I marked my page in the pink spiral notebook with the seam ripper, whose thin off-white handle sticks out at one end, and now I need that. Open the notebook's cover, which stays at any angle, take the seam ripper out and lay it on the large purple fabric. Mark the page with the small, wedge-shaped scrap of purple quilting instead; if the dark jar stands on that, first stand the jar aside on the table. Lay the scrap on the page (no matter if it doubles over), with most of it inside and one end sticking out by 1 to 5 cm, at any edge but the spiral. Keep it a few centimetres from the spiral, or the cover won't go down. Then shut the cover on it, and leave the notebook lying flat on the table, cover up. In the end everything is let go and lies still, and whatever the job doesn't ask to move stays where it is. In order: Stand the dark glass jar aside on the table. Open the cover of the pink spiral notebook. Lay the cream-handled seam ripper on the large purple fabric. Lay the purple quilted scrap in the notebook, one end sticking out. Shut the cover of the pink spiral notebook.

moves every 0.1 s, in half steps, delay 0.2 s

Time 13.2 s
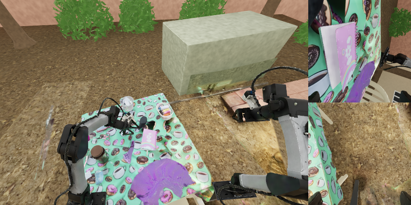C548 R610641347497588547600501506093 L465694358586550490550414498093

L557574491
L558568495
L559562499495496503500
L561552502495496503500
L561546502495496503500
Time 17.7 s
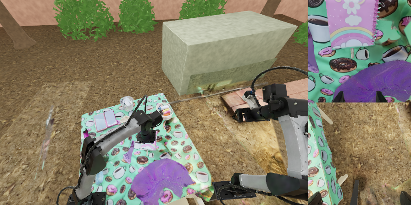C548 R610641347497588547600501506093 L485686332503600498600497496038

L493510505
L496506501
L498504498
L499504496
L499504496
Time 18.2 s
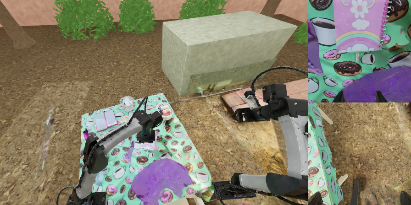C548 R610641347497588547600501506093 L484688334500600499600500497038

L501504496
L499504496
L501504496
L500504498
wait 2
L493508517499502475511
L483516535497504453511
L477512555497504430517
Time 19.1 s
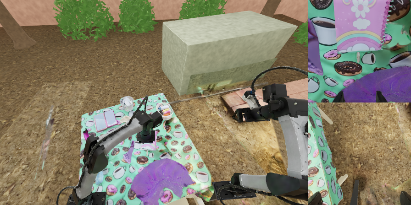C548 R610641347497588547600501506093 L483690333499600497600500497043

L495484578507506410511
L516468585515512399517
L526468578518516396512
L526472574516518397518
L522470576518518396512
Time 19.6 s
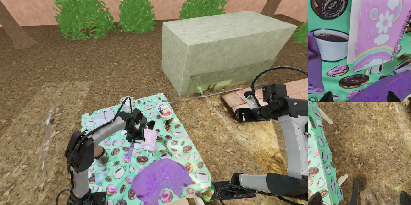C548 R610641347497588547600501506093 L471699341531594488595469506067

L523466572519518402515
L522478565518518408509
L530494544516516426508
L535502529515514442500
L542502516516512458500
